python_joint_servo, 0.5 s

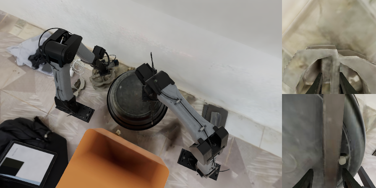R joints 60 123 113 -80 0 38, 211 -9 307, 1 0 -100, 37 -93 0, 50. L joints 3 131 47 2 11 49, 320 354 40, 17 -18 -97, -73 -68 0, 29. Camera 62 -13 997, 20 9 -98, 39 -92 0
right.servo_j([1.042, 2.151, 1.977, -1.388, 0.003, 0.664])
right.gripper.move(0.050)
left.servo_j([0.053, 2.279, 0.826, 0.042, 0.187, 0.854])
left.gripper.move(0.029)

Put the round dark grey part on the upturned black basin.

right.servo_j([1.039, 2.159, 1.957, -1.387, -0.001, 0.662])
right.gripper.move(0.000)
left.servo_j([0.051, 2.299, 0.823, 0.044, 0.186, 0.850])
left.gripper.move(0.000)
